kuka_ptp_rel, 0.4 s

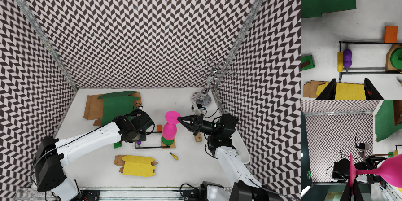R joints -11 68 31 41 -81 94, 280 -185 264, 33 94 1, -1 1 -100, 5. L joints -54 102 83 -55 -15 -55, 269 21 120, 34 -6 -94, 6 -99 9, 43. Camera -42 -53 797, 64 0 -77, 0 -100 -1

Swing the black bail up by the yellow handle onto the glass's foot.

R: PTP_REL {A1 -0.05, A2 6.76, A3 -5.65, A4 12.59, A5 -0.04, A6 0.31}
R: GRIP(0.0)
L: GRIP(42.3)
